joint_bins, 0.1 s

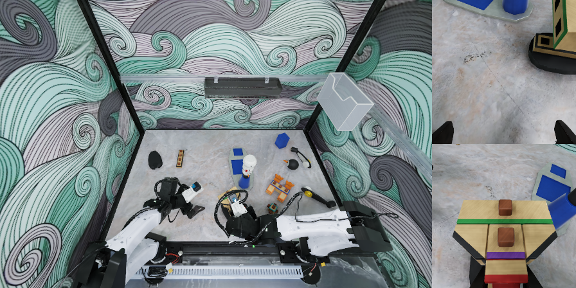R joints 83 79 42 -21 46 37, 157 -21 111, 76 27 -59, 44 -88 17, 31. L joints -16 56 20 -15 30 30, 207 154 68, 39 -63 -67, -84 -54 1, 98. Camera -138 68 869, 66 -1 -75, 0 -100 0

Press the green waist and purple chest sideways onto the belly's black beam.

128 129 125 132 128 130 0 128 128 128 128 128 128 255
